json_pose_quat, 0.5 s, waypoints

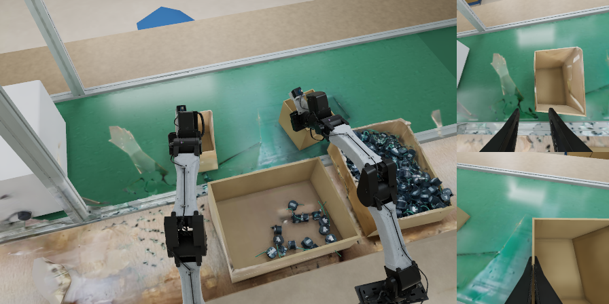R 662 -173 134, 74 22 -63, 29 -96 0, 3. L 572 255 218, 68 11 -73, 2 -99 -13, 45. Camera -154 251 1205, 54 -12 -83, -21 -98 0
{"right": {"position": [0.662, -0.173, 0.134], "rotation": [0.063, -0.894, -0.130, -0.424], "gripper": 0.003}, "left": {"position": [0.572, 0.255, 0.218], "rotation": [0.064, -0.929, 0.014, -0.363], "gripper": 0.045}}

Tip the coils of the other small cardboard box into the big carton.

{"right": {"position": [0.658, -0.176, 0.097], "rotation": [0.069, -0.906, -0.131, -0.397], "gripper": 0.000}, "left": {"gripper": 0.046}}
